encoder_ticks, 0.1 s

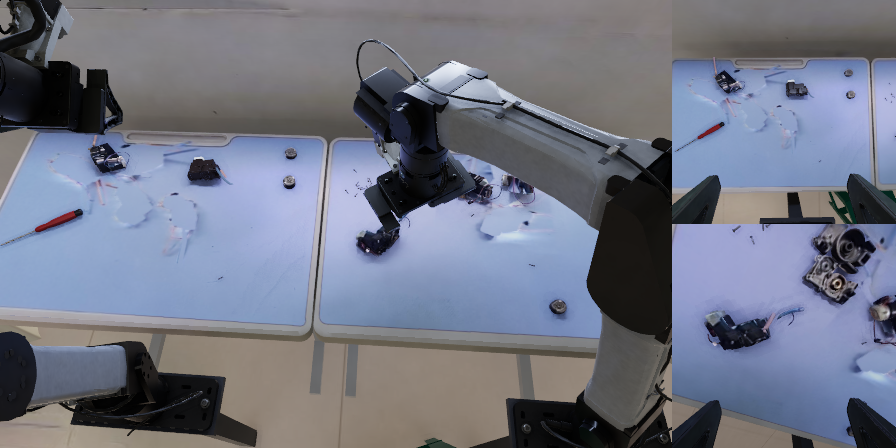R joints 42 112 94 -72 4 12, 283 -67 110, 6 -5 -100, 51 -86 7, 92. L joints 12 77 98 -84 7 10, 274 350 311, 47 -1 -88, 0 -100 2, 92. Camera -79 1 727, 47 7 -88, 8 -100 -4
2531,3321,3119,1234,2099,2183,92,2186,2919,3158,1096,2123,2165,92

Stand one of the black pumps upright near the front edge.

2555,3387,3186,1213,2081,2144,92,2186,2919,3158,1096,2123,2165,92
